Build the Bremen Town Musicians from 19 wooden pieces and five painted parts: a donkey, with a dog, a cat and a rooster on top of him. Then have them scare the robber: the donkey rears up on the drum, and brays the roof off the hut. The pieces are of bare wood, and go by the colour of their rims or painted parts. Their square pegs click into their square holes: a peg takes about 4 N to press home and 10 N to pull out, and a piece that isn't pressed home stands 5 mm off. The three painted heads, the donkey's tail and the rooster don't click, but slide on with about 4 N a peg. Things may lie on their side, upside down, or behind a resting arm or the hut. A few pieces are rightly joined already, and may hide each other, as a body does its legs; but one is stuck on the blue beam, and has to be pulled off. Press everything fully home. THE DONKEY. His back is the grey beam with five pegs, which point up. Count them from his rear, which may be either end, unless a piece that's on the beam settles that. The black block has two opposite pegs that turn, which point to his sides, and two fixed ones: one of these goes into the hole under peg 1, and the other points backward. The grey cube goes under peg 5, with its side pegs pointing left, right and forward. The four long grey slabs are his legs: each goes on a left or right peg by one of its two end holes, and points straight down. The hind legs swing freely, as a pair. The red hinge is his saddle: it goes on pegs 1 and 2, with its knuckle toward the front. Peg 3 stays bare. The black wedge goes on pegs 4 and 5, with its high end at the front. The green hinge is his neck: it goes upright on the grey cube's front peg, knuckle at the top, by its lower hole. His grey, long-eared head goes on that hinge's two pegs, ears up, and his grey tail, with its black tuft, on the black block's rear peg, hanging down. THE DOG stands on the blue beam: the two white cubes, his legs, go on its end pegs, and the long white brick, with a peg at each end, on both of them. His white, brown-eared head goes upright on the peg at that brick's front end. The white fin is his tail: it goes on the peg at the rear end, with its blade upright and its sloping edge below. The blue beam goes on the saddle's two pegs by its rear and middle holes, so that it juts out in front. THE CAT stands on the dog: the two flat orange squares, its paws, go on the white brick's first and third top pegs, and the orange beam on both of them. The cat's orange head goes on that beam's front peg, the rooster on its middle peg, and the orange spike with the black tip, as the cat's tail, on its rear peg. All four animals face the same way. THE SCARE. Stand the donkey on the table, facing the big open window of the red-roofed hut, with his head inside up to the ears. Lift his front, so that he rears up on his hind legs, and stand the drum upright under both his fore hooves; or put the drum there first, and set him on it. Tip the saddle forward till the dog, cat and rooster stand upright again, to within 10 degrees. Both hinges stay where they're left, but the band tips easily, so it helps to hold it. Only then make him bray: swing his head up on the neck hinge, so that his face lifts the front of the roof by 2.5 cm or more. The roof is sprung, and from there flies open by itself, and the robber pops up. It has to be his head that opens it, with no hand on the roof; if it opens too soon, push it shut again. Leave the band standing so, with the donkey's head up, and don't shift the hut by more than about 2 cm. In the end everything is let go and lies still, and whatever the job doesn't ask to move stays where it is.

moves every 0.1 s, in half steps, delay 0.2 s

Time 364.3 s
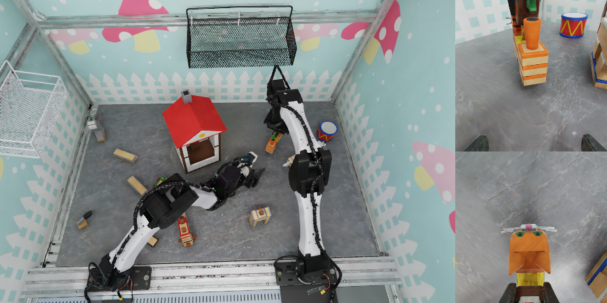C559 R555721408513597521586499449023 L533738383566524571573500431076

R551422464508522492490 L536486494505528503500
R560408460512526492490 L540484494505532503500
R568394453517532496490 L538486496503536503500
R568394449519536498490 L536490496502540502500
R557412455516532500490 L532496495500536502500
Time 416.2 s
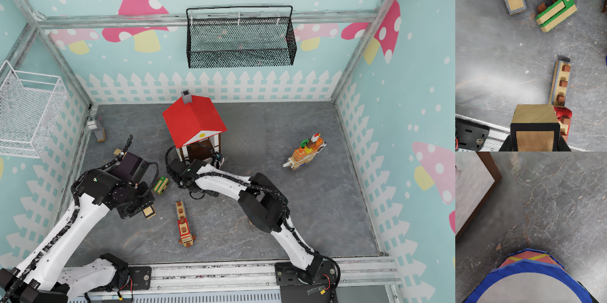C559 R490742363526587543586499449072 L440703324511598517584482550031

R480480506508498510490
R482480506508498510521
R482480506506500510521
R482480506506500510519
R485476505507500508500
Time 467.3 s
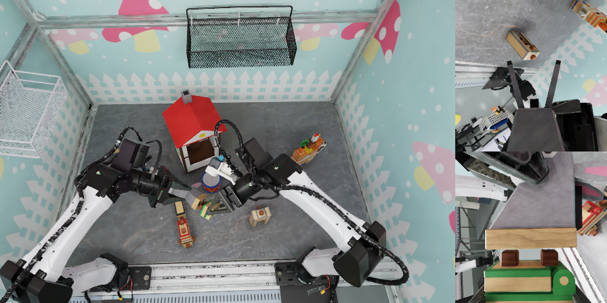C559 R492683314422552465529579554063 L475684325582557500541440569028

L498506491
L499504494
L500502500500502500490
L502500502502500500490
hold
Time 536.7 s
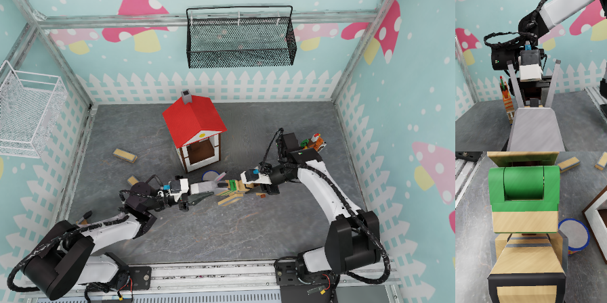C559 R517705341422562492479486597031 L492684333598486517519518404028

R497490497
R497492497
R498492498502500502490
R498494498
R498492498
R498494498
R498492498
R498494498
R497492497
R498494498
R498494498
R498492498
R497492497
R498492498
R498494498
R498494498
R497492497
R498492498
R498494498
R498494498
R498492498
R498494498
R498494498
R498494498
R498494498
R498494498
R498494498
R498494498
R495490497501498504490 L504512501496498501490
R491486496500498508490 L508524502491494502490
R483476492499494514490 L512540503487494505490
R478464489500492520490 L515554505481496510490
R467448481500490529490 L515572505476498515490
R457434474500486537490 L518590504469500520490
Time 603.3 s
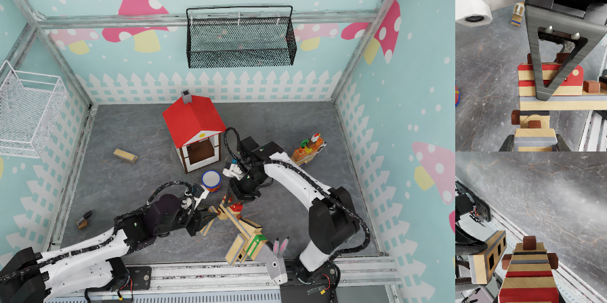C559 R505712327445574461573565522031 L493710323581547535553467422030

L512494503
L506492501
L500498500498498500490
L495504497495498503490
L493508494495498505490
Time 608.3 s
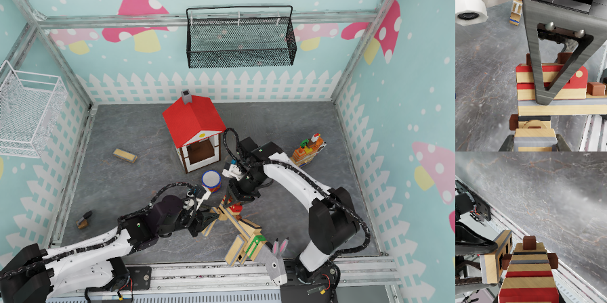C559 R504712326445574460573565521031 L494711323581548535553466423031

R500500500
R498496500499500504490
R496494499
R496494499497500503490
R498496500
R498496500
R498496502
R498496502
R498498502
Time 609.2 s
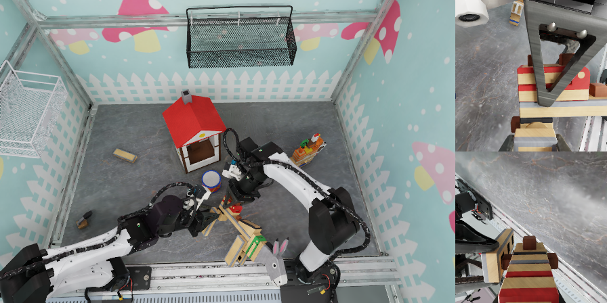C559 R504712326445573460573566520031 L494711323581547535553466423031

R498496502
R498496502
R498496502
R498498502
R498496502
R498496502
R498496502
R498498502
R498498502
R498496502
R498496502
R498496502
R498496502
R498496502
R498496502
R498496502
R498496502
R498496502
R498496502
R498496502
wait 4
R503502503502500498490
R507508506505500495490
R511512506506500491490
R515516507509498488490
R517516508509498486490
R517516508509498486490
R516516510509500486490
R515516507506500489490 L500500500498498500490
R511516505504500491490 L500500500495498497490
R511516505504500491490 L500500500494498499490
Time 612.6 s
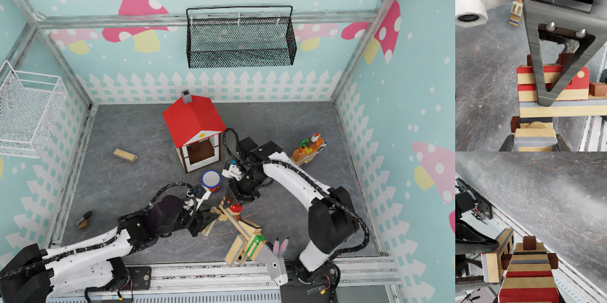C559 R504712326445573459573566521031 L494711323581547535553466423031

R511516505504500491490
R513516505505500489490 L500500498496500499490
R515518507506500489490 L500500498498500500490
R513518507506500489490
R513518507505500489490
R513518505506500489490
R513518505506500489490
R513518505505500489490
R515518507506500489490
R515518507506500489490
R513518505506500489490
R513518505506498489490
R513518505506500489490
R515518507505500489490
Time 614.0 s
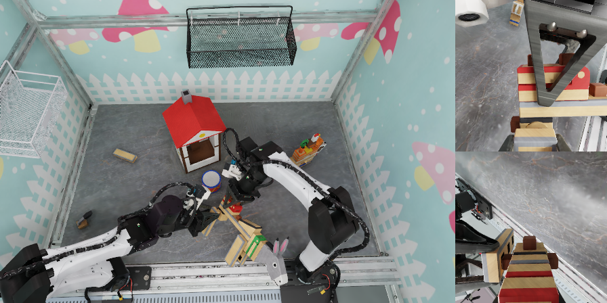C559 R504712326445573459573566521031 L494711323581547535553465423031

R513518507505500489490
R513518505506500489490
R513518505506498489490
R513518505506500489490
R515518507506500489490
R515518507506500489490
R513516507506500489490
R513516505505500489490
R513518505506500489490
R513518505506500489490
R513518505505500489490
R515518507506500489490
R515518507506500489490
R513518505506500489490
R515520507503502484490 L500500500496498499490
R518524510500506480490 L500500500493496496490
R518524512500506482490 L500500500493496496490
R518524510502506482490 L500500500495498497490
R519522506504504482490
R517522506504504482490
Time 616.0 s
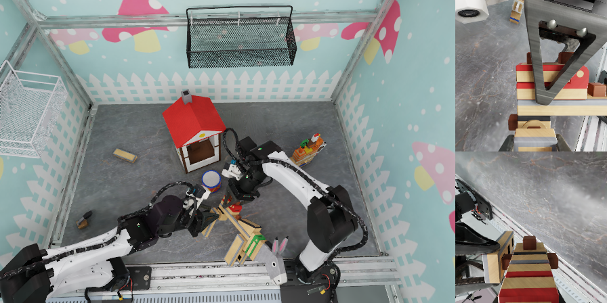C559 R504712326446573459573565519031 L494712322581548534554462425031

R514518503503502486490
R512512503502502490490
R508508502501502494490 L502498502502500500490
R504504499500502498490
R502504498
R504504499
R504504499
R504504499
R504504499
R502504498
R502504498
R504504499
R504504499
R504504499
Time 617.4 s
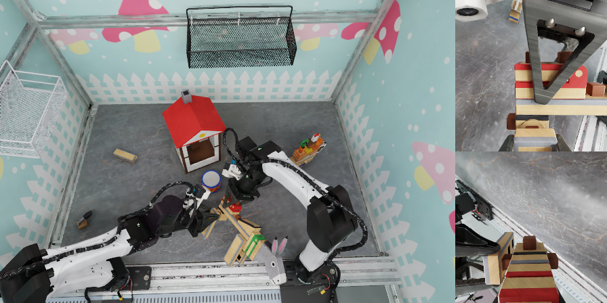C559 R504712326446573459574565519031 L494712322581548534554462425031

R504504499
R504504499
R502504498
R503504497
R504504499
R504504499
R504504499
R504504499
R504504499
R504504499
R502504498
R502504498
R504504499
R504504499
R504504499
R504504499
R502502498498502500490 L500500500502498498490
R501500496498504502490 L500502500502494498490
R499498496495506503490 L498506502504492499490
R500498492493508503490 L496510501502490500490
R500498490493506503490 L497502505502492498490
R501498488496504501490 L498494510503494497490
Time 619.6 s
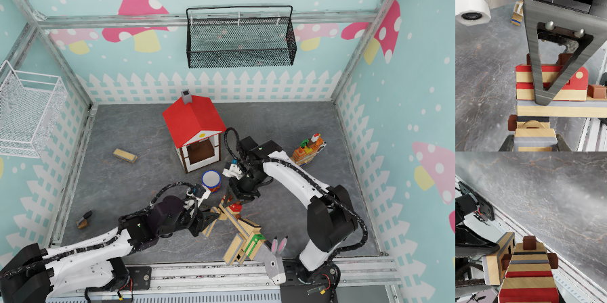C559 R504712327445572459573566516031 L494711323580547536555464425031

R501496486496502501490 L497494516503494497490
R502494482 L496496518503494497490
R503494478494500501490 L496498518504492499490
R503494476492500500490 L495498521504492499490
R503494476494498499490 L496494520504492499490
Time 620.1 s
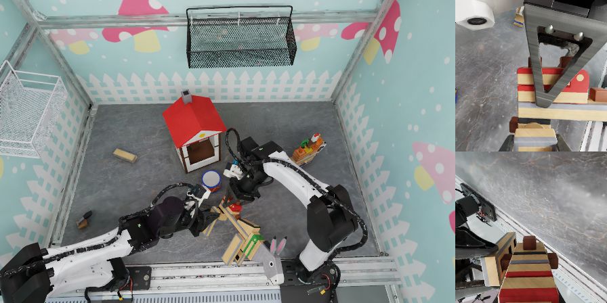C559 R504712326443571458573567513031 L494711323579548538557464426031

R508496475495498497490 L496494518504492499490
R506496475495498497490 L496492520505492497490
R506496475493498496490 L497488522507492495490
R503494476497496497490 L499494516502496498490
R502494480498492498490 L497502512498498500490
R500492484502490498490 L500506510496502501490
R497490485504490499490 L501508506496504501490
R485478486505490507490 L502518500495504505490
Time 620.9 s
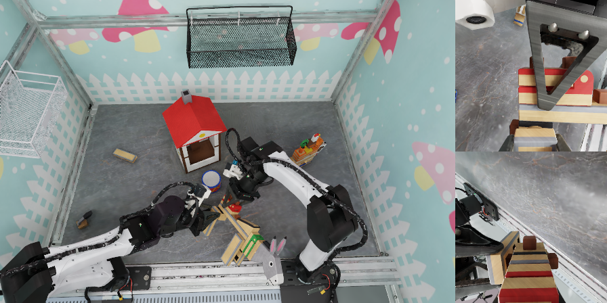C559 R503712326442570458573567513031 L494712324580548537556464426031

R474468486502492517490 L504530493494504507490
R464456486503492525490 L503544486490506510490
R454442486503492533490 L502556480485506511490
R454444486501492533490 L498552483487504512490
R454442486499494533490 L496548483487504512490
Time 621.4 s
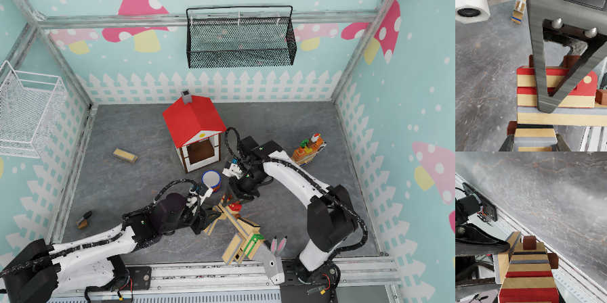C559 R504712327443572459572567517031 L496713324580549534555462425031

R452440485499494534490 L494546482487504512490
R452440483497494534490 L494546482487504512490
R452440485499494534490 L494546480487504512490
R452440483497494534490 L494546480487504512490
R464456488499496524490 L495536485490502508490
R472466490500496518490 L498528489492502507490
R479476491501496513490 L498522491493502505490
R479476491501496513490 L498522491493502505490
R485482493500496508490 L500518492495502503490
R489488494501498504490 L499514494
R493492494502498500490 L499512494496502501490
R497496495502498498490 L499510496498500500490
R501500496503498497490 L499506496
R505506497504498493490 L499504496
R509508498504498491490 L498502498498500498490
R509508498504498491490 L498502498
R507508497504500491490 L498502498
R507508497504498491490 L499502496
R507508497504498491490 L499502496
R509508498504498491490 L499502496
R507508497504498493490 L499502496
R507508497504500493490 L499502496
R507508497504498491490 L498502498
R509508498504498491490 L498502498
R509508498504500491490 L498502498
R507508497504498491490 L499502496
R507508497504498491490 L499502496
R509508498504500491490 L499502496
R509508498504500491490 L498502498
R507508497504498493490 L498502498
R507508497504498491490 L498502498
R507508497504498491490 L499502496
R507508497504498491490 L499504496
R509508498504500493490 L499502496
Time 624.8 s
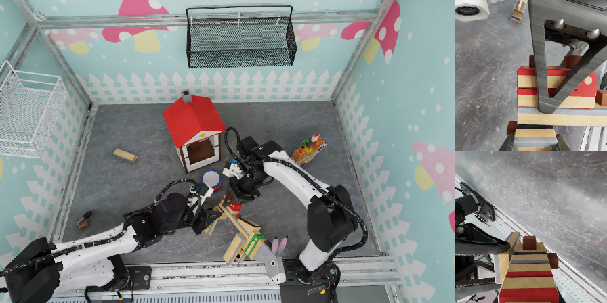C559 R504712327444572459573566518031 L496713324580549534555462426031

R507508497504500493490 L498502498
R507508497504500493490
R507508497504500493490
R507508497504500493490 L499502496
R507508497504498493490 L499502496
R507506497504498493490
R508506500503500495490
R508504500503500495490
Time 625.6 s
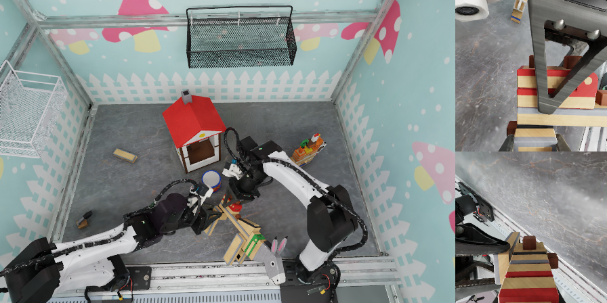C559 R504712327445573459573566518031 L496713324581549534555461426031

R508504500503500495490
R508504500503500495490 L498500500500500500518
R508504500503500495490 L498500500500500500518
R508504500503500495490 L500500500500500500516
R508504500503500495490
R508504500 L498506498
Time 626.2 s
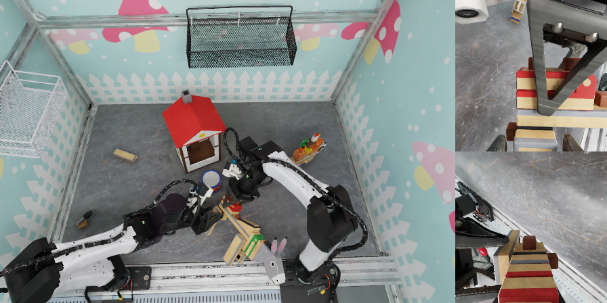C559 R504712327445573459573565518031 L496713324581548534554461425047

R506504499 L497506497
R504506499 L489502495
R504504499 L479500491
R504504499 L467492484
R504504499 L456494476496502507500
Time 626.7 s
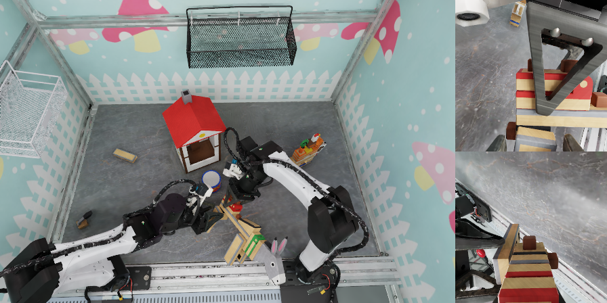C559 R504712327446574460574564519031 L496711324582546535554461425047

R504504499 L439496487494496511500
R504504499 L429500499491488514500
R504504499 L427514527486476517500
R502504498 L432522547483468521500
L454526541484472519500
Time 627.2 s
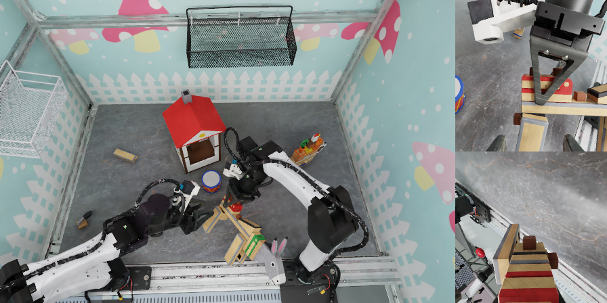C559 R504712327446574460575564519031 L488703324582542540556461427047

L454514551484466515500
L449508563485460513500
L455506554487466512500
L451508557487462513500
L446510560485460513500
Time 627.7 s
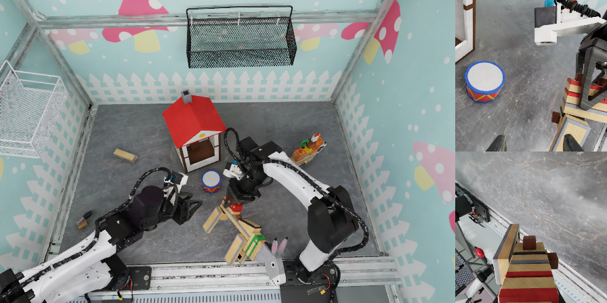C559 R505713327447575460575564519031 L477705334569550553572459444047

L452510551487466512500
L445512554485462513500
L441514555485458513500
L428516566482450515500
L420518566481446514500
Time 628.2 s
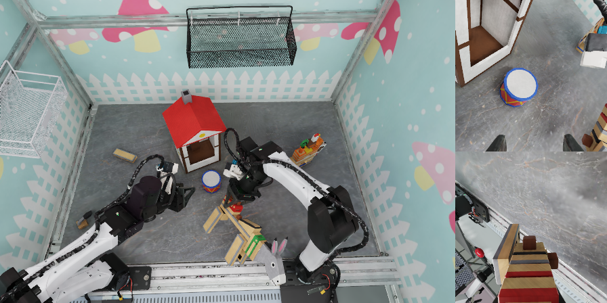C559 R505713327447575460575564519031 L470706344555556562583459463047

L417522562481446514500
L415522559481446514500
L412526554479446514505
L411526552478446516505
L410528548478446516500
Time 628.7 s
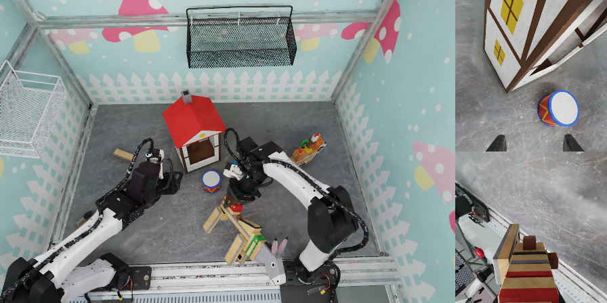C559 R505713327447575460575564519031 L458708355533563570592461491048

L409530541478446516500
L408534537478444516500
L406534535478444518500
L405536530478444518500
L404536528478444518500
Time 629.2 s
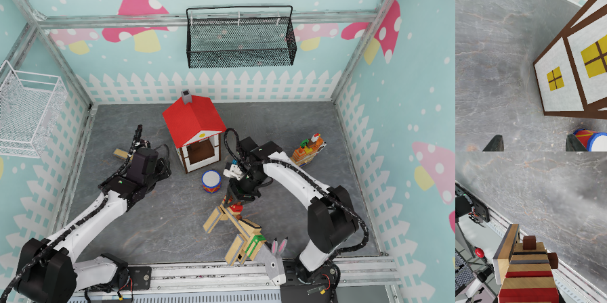C559 R505713327447575460575564519031 L444712366508571570591466524051

L403538524477444520500
L405540520477444520500
L406540516477444522505
L407542514476444523505
L410544511476444525500
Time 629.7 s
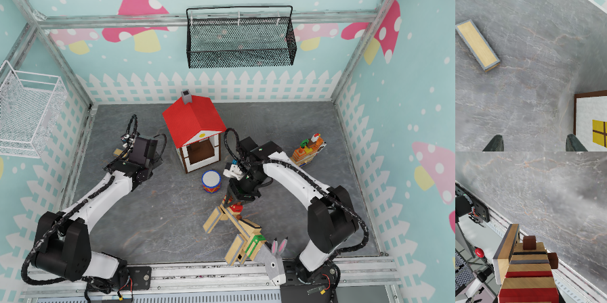C559 R505713327447575460575564519031 L429718374482576562580475554053

L410546509476444525500
L414550508476444527500
L418550509477444530500
L431550507479448532506
L442544502479456530506
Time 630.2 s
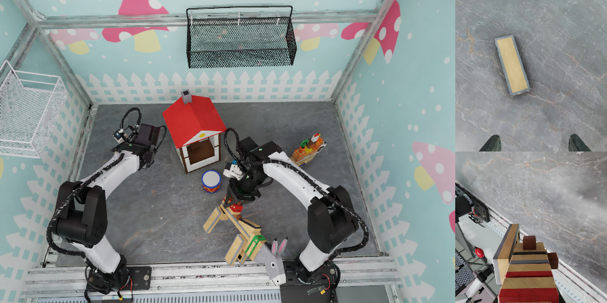C559 R505713327447575460575564519031 L417725383459578547561485578056

L452536496481464529500
L455528488482472527500
L456524484483478523500
L460522479483484521500
L460520479481488520500
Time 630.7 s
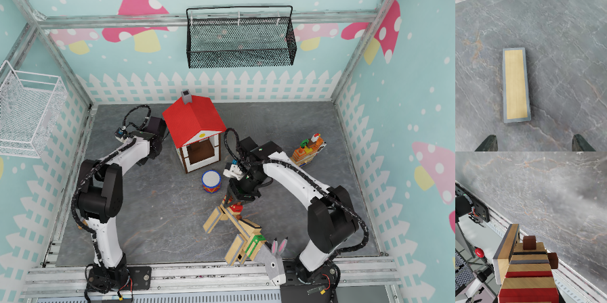C559 R505713327447575460575564519031 L413733390444575535544491590061

L464516478482490518500
L466516478482492518500
L464518476482494517500
L464520478482496517500
L466520478482496517500
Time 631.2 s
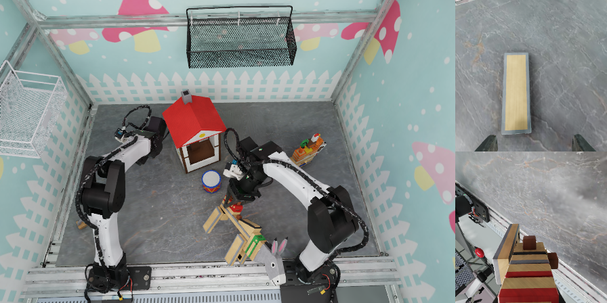C559 R505713327447575460575564519031 L410735391441574532540492592062

L469522475480496516500
L474522470478498516500
L474520470478498516500
L474518468478498516500
L474518468476498515500
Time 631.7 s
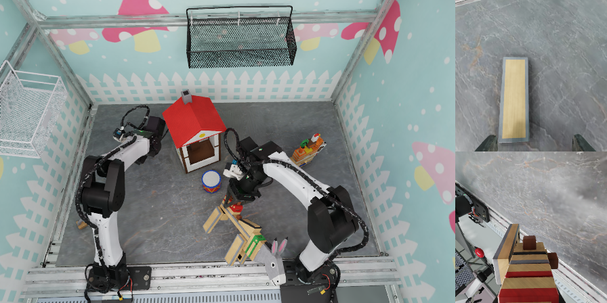C559 R505713327447575460575564519031 L409735392440573533538490592062

L474518468476498515500
L474518468476498515500
L474518468476498515500
L477518466476498515500
L476518468476498515500
L478516469479498514500
L480510471481498514500
L481508473481498512500
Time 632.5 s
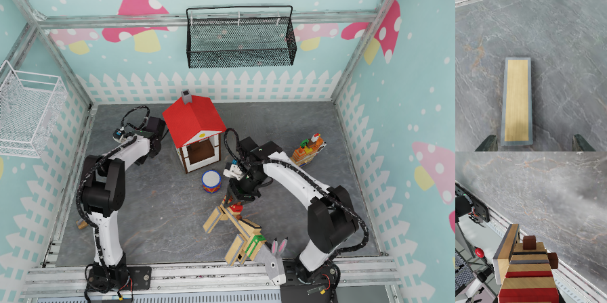C559 R505713327447575460575564519031 L408737391439573531538492592062

L481508473481500512500
L483508474481500512500
L483508474483500513500
L483508474483498511500
L483508474483498511500
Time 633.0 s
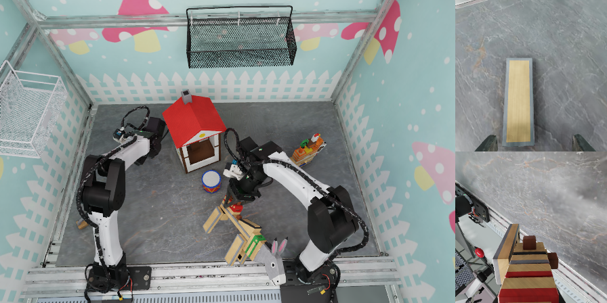C559 R505713327447575460575564519031 L408737391439573531538493592062

L483508474483498511500
L483508474483498511500
L483508474483498511500
L485510476484498509500
L490508481486500507500
L494502489491500504500
L497498495
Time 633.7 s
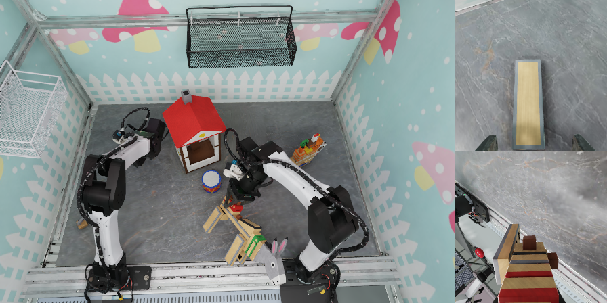C559 R505713327447575460575564519031 L406738389436572527538499593062

L498496498
L498496498
hold
hold
hold
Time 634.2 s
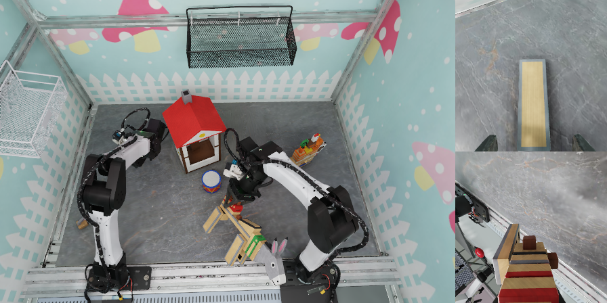C559 R505713327447575460575564519031 L406738388436572526538500593062

L488502510500500502500
L476506523503498503500
L473520521502498500500
L475528513
L484530507498502498500
L495522503
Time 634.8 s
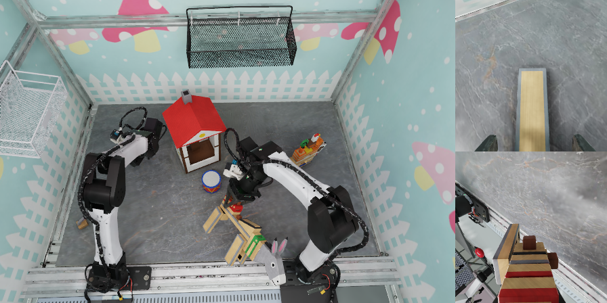C559 R505713327447575460575564519031 L402739390434571525536501593062

L496526501
L496528499
L492530498
L495528497
L495526497
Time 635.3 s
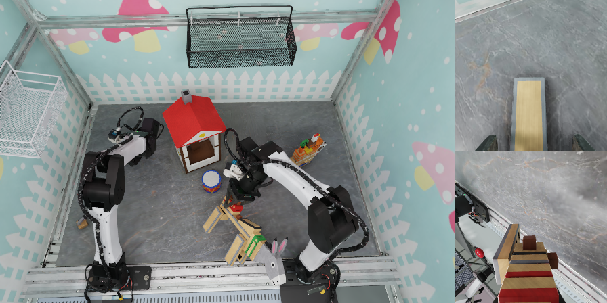C559 R505713327447575460575564519031 L400741392434571525537501593062

L496526499
L497522497
L499518496498502498500
L501516494
L505516495
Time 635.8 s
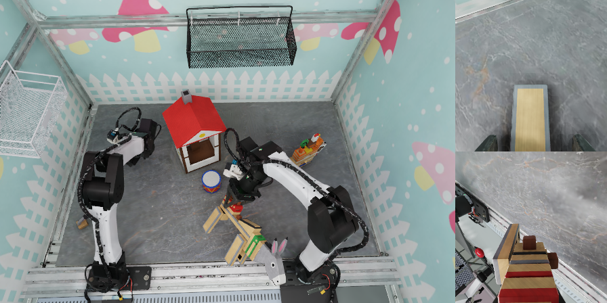C559 R505713327447575460575564519031 L398743392434571525536501593062

L505514495
L503514495
L503514495
L505514495
L506514493
L504514493
L504514493
L505514495
L505514495
L505514495
L505514495
L505514495
L505514495
L505514495
L503512495
L505510497
L504506499
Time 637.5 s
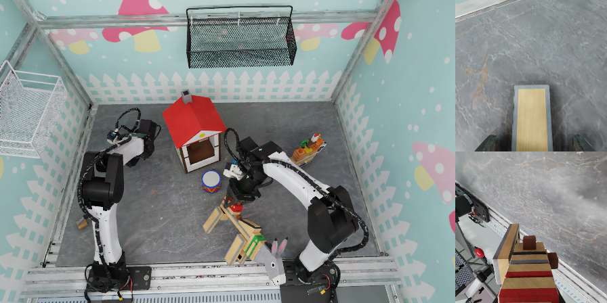C559 R505713327447575460575564519031 L397744392434571525537501593062

L504504501
L504506499
L504506499
L504506499
L504504499
L504504499
L506504499
L506506499
L506506499
L506506499
L506504499
L504504499
L504504499
L504504499
L504504501
L504504501
L504502501
L504502501
L504502501
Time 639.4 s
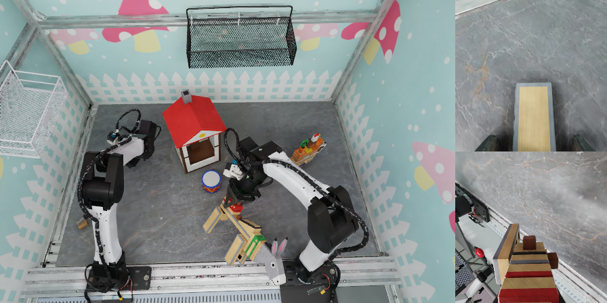C559 R505713327447575460575564519031 L397745392434571525537501593062

hold
L504502501
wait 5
L502502500500500500460
L502502500500500500460
L500502498498500500460
L497500495498500502470
L497500495498500502471
L499502496498500502471
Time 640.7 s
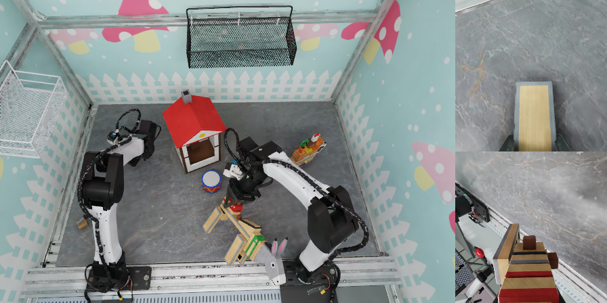C559 R505713327447575460575564519031 L398745392435571526537500593030

L499502496
L499500496
L499500496
L499500496
L497500495
L497502495
L499500496
L499500496
L499500496
L497500495
L499500496
L499502496
L499500496
L497500495
L497500495
L497500495
L499500496
L499500496
L497500495
L497500495
L499500496
L499500496
L499500496
L497500495
L497500495
L497490495
L499480496
L499462496
L498444498
R496500499512492492490 L514426485496504489490
R492498498524484485490 L528406473497508477490
R492498500523486487490 L527408479502506480490
R492492507528488486490 L535400481507508479490
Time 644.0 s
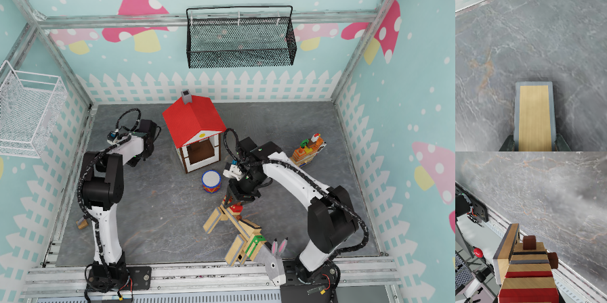C559 R505713326449576460576562521031 L399743389437575521538505592030

R497492512530490484490 L542404478505512477490
R495490513534488483490 L551406474504516472490
R495486515534488485490 L557396474506518473490
R496486518534490485490 L557392474508520475490
R498488518532492485490 L557392474509520475490
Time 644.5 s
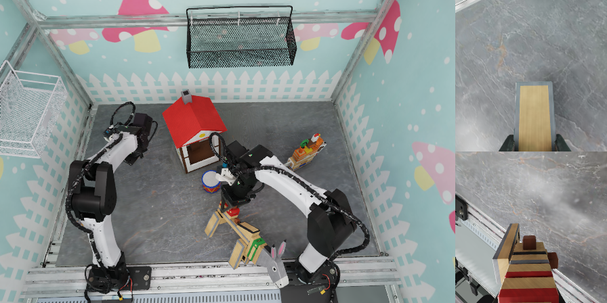C559 R502714324461586466577551538031 L406731384452585523544501590030

R498488518527494488490 L543410483510516482490
R498486518527494490490 L543410483512516484490
R498484518529494490490 L544406479512518484490
R496482518531492488490 L551396474514520483490
R496482518526496491490 L541404482515516487490
